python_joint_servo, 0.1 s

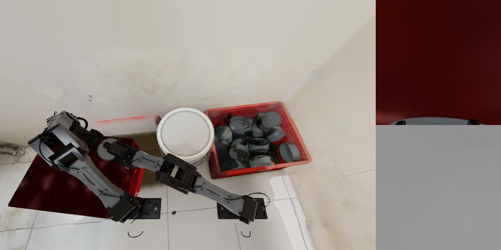R joints 67 161 125 -13 0 1, 260 381 -66, 26 61 -75, 92 -40 -2, 51. L joints 43 147 112 -71 5 -22, 310 502 -53, -14 -24 -96, 91 -40 -3, 51. Camera 52 5 728, 44 0 -90, 0 -100 0
right.servo_j([1.168, 2.806, 2.185, -0.223, -0.004, 0.017])
right.gripper.move(0.051)
left.servo_j([0.753, 2.559, 1.962, -1.244, 0.082, -0.392])
left.gripper.move(0.051)

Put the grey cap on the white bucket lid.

right.servo_j([1.168, 2.745, 2.194, -0.236, 0.005, 0.021])
right.gripper.move(0.050)
left.servo_j([0.751, 2.500, 1.985, -1.293, 0.094, -0.380])
left.gripper.move(0.050)
